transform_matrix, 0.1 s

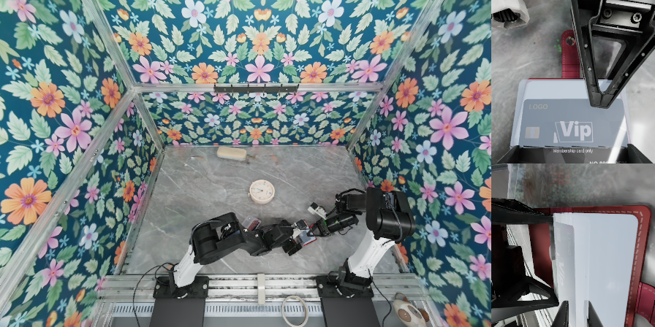R 193 -221 27, -17 79 -59, 22 -55 -81, 14. L 191 -158 22, 34 -74 -58, -91 -41 -1, 84. Camera -110 62 911, 62 0 -78, 0 -100 0
right matrix: 0.959 0.225 -0.174 0.193 0.272 -0.547 0.792 -0.221 0.083 -0.806 -0.586 0.027; gripper: 0.014
left matrix: 0.233 -0.913 0.336 0.191 -0.534 -0.409 -0.740 -0.158 0.813 -0.007 -0.582 0.022; gripper: 0.084

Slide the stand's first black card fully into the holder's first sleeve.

right matrix: 0.953 0.237 -0.186 0.193 0.290 -0.554 0.780 -0.224 0.082 -0.798 -0.597 0.023; gripper: 0.013
left matrix: 0.259 -0.913 0.314 0.188 -0.590 -0.408 -0.697 -0.152 0.765 -0.005 -0.644 0.021; gripper: 0.079
